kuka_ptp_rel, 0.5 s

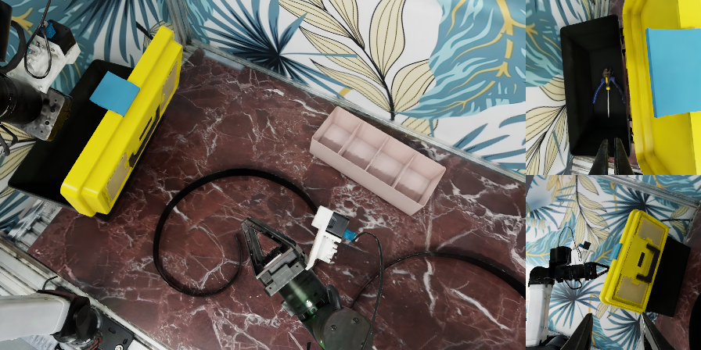R joints 44 92 41 63 -23 75, 278 65 267, 36 92 17, 34 4 -94, 41. L joints 18 83 107 -86 -5 15, 284 410 314, 41 23 -88, 10 -97 -21, 6. Camera 166 -20 748, 36 21 -91, 48 -88 -1

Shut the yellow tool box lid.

R: GRIP(41.6)
L: PTP_REL {A1 -22.95, A2 -0.93, A3 -2.33, A4 1.66, A5 -14.87, A6 -12.75}
L: GRIP(0.3)
